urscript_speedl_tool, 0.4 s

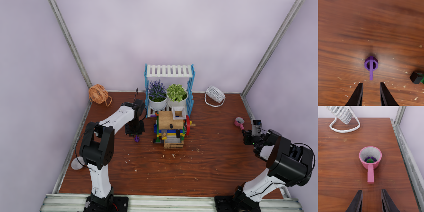R 518 828 482, -1 50 87, 100 0 1, 30. L -135 816 452, -2 100 0, 98 2 18, 26. Camera 882, 0 77 63, 100 0 0

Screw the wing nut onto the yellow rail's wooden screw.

speedl(in_tool([0.000, 0.000, 0.000, 0.00, 0.00, 0.00]), a=5) # right
rq_move(171) # right
speedl(in_tool([0.008, -0.002, 0.036, -0.02, -0.02, -0.02]), a=5) # left
rq_move(185) # left
